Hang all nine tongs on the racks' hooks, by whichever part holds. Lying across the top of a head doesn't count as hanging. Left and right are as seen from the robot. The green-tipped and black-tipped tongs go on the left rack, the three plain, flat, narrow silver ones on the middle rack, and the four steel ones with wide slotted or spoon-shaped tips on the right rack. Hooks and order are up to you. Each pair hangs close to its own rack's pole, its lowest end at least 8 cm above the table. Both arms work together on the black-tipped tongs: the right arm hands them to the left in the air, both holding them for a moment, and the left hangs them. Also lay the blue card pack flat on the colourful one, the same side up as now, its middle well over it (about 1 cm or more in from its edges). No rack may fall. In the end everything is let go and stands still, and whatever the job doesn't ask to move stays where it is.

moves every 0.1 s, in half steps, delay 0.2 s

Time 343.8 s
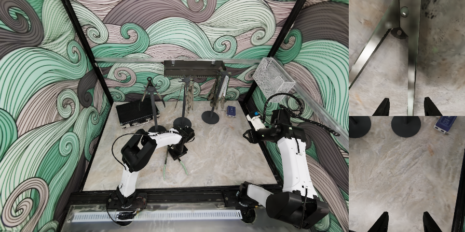C549 R599659355484583553596500528044 L506710347499600497584503554043

L506520500
L504518499
L504518499
L504520499
L504518499
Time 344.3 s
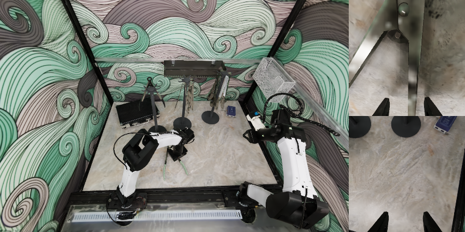C549 R599659355484583553596500528044 L506714347499600497584503554043

L504520499
L504520499
L500500500500500500500
hold
L500498500
L504496499
L504496499
L504494499504502499460
L504492499506502497460
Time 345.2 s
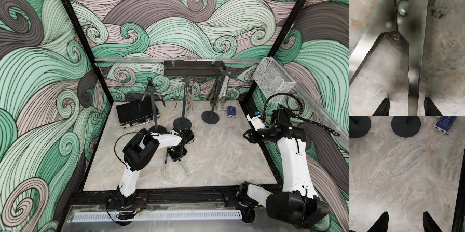C549 R599659355484583553596500528044 L506715347499600497584503554043

L504492499506502497480
L501492501504502499496
L501470501
L501446501507502499500
L498404507513502499496
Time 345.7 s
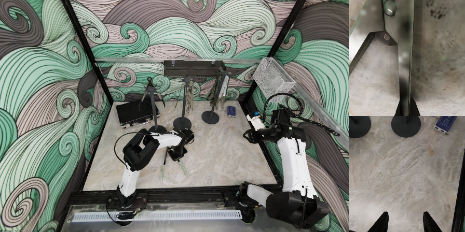C549 R599659355484583553596500528044 L506715347499600497584503554006

L499364514519502497496
L493328531537504496496
L480316537551506499496
L463334542565508506496
L453354549575510507496
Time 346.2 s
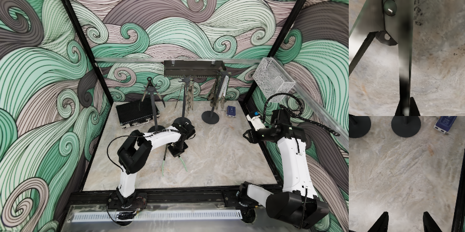C549 R599659355484583553596500528044 L506696350501600508585495553006

L452370555582510509496
L451378559587510509496
L458380560592508511496
L465376562594506508496
L472364561599504507496
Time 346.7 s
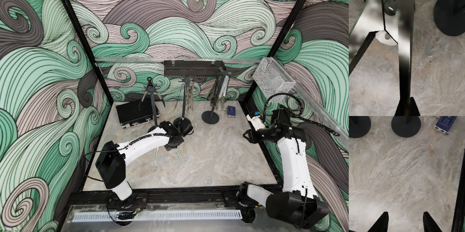C549 R599659355484583553596500528044 L497675356497588548588480542006

L473352560602500507496
L475328561600494509496
L475308561601488510496
L475292561594482511496
L472286555589476514496
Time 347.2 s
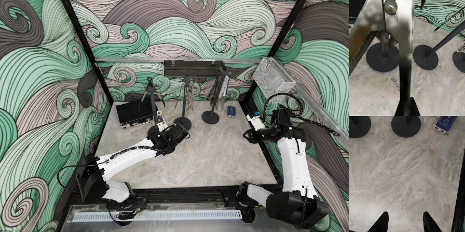C549 R599659355484583553596500528044 L492657365494553584592470525006

L471298551577474510496
L470308547569474507495
L468338545558478501496
L471366543548480499495
L477402537536486494495
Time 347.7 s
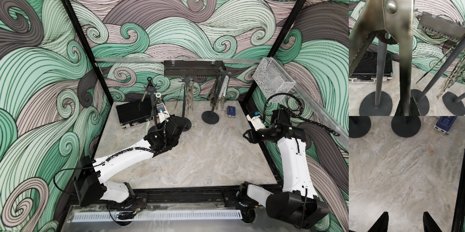C549 R599659355484583553596500528044 L489632376483515597594473521006

L483426529527492494496
L488438514522496491495
L493444504519500488496
L497448497516502488495
L499454496515502489496
